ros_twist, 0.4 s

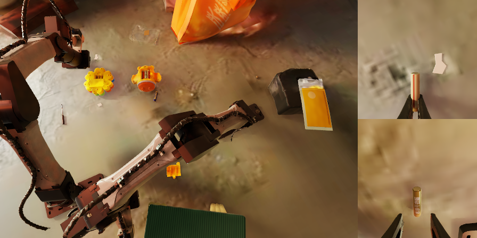R -81 150 25, 1 -2 -100, 19 98 -2, 37. L 481 136 16, 33 -15 -93, -42 -91 0, 9. Camera -122 -20 701, 30 -13 -94, -42 -91 -1

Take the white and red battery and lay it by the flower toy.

right_twist: {linear: {x: -0.002, y: 0.000, z: -0.021}, angular: {x: 0.00, y: 0.00, z: 0.00}}
right_gripper: {position: 0.038}
left_twist: {linear: {x: 0.000, y: 0.000, z: 0.000}, angular: {x: 0.00, y: 0.00, z: 0.00}}
left_gripper: {position: 0.000}
